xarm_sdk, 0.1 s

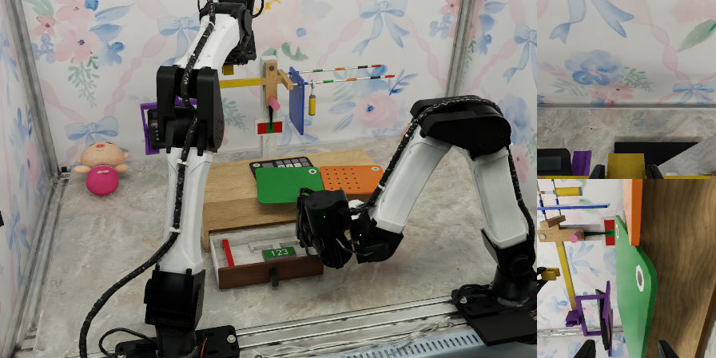R 227 28 136, 100 1 -5, -5 2 -100, 40. L 538 130 347, 85 -1 -53, 0 -100 1, 24. Camera -658 297 701, 85 -19 -49, -21 -98 0
right.set_servo_cartesian([227.2, 28.2, 135.6, -92.9, 1.2, -89.3])
right.set_gripper_position(367)
left.set_servo_cartesian([537.8, 130.4, 346.9, 178.9, -57.7, 0.8])
left.set_gripper_position(221)

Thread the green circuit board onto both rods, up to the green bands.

right.set_servo_cartesian([248.4, 27.5, 126.5, -93.1, 0.6, -88.6])
right.set_gripper_position(283)
left.set_servo_cartesian([544.4, 130.5, 336.1, 178.3, -55.0, 1.2])
left.set_gripper_position(196)
